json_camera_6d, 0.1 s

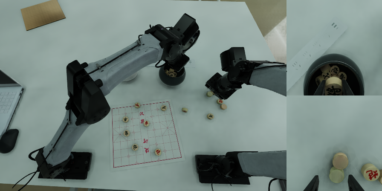R 335 -24 576, 15 18 97, 65 72 -24, 45. L 157 -149 548, 42 0 91, 66 69 -30, 25. Camera 561, -1 -40 -92
{"right": {"position": [0.335, -0.024, 0.576], "rotation": [0.744, -0.668, 0.008, 0.650, 0.721, -0.240], "gripper": 0.045}, "left": {"position": [0.157, -0.149, 0.548], "rotation": [0.625, -0.724, -0.292, 0.658, 0.689, -0.302], "gripper": 0.025}}

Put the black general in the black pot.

{"right": {"position": [0.336, -0.018, 0.585], "rotation": [0.744, -0.668, 0.027, 0.650, 0.714, -0.260], "gripper": 0.046}, "left": {"position": [0.157, -0.143, 0.558], "rotation": [0.638, -0.720, -0.273, 0.652, 0.694, -0.306], "gripper": 0.014}}
